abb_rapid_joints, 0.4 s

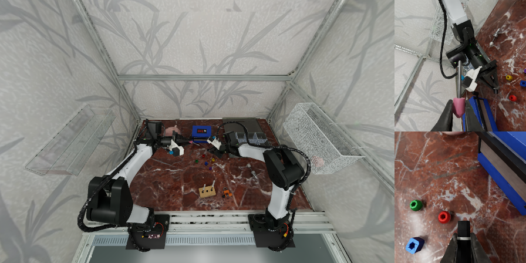R joints 24 114 66 -3 -32 -24, 397 -32 47, 28 70 -66, 88 -47 -12, 14. L joints -7 87 63 -17 71 103, 332 101 253, 12 -97 -21, -48 13 -87, 13. Camera -45 55 798, 63 1 -77, 0 -100 -1
T_ROB_R: MoveAbsJ [23.9,114.4,66.2,-3.0,-31.6,-23.5], vmax, fine, tool0;
T_ROB_R: g_MoveTo 13.7;
T_ROB_L: MoveAbsJ [-7.0,86.9,63.5,-17.1,71.5,103.0], vmax, fine, tool0;
T_ROB_L: g_MoveTo 13.2;

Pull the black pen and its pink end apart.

T_ROB_R: MoveAbsJ [23.4,121.4,64.6,9.4,-29.0,-28.4], vmax, fine, tool0;
T_ROB_R: g_MoveTo 0.0;
T_ROB_L: MoveAbsJ [-7.0,86.9,63.5,-17.0,71.5,103.0], vmax, fine, tool0;
T_ROB_L: g_MoveTo 0.0;
